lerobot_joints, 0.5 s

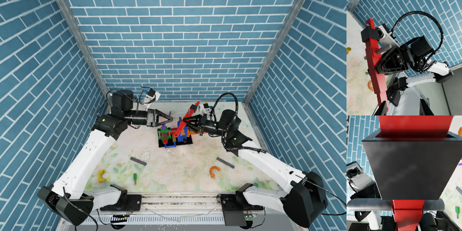R joints 30 68 50 18 -43 79, 271 -19 348, 31 95 -3, 15 -8 -99, 18. L joints -22 71 81 -36 60 -31, 232 56 414, 10 -97 -22, -57 -23 78, 40. Camera -123 35 861, 64 0 -77, 0 -100 -1
{"right_j1.pos": 29.7, "right_j2.pos": 68.3, "right_j3.pos": 49.9, "right_j4.pos": 17.5, "right_j5.pos": -42.6, "right_j6.pos": 79.2, "right_grip.pos": 19, "left_j1.pos": -21.8, "left_j2.pos": 70.6, "left_j3.pos": 80.9, "left_j4.pos": -35.6, "left_j5.pos": 59.6, "left_j6.pos": -30.9, "left_grip.pos": 42}

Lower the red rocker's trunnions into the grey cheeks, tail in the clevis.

{"right_j1.pos": 24.5, "right_j2.pos": 66.5, "right_j3.pos": 46.5, "right_j4.pos": 47.3, "right_j5.pos": -48.3, "right_j6.pos": 84.7, "right_grip.pos": 0, "left_j1.pos": -21.8, "left_j2.pos": 70.6, "left_j3.pos": 80.9, "left_j4.pos": -35.6, "left_j5.pos": 59.6, "left_j6.pos": -30.9, "left_grip.pos": 43}
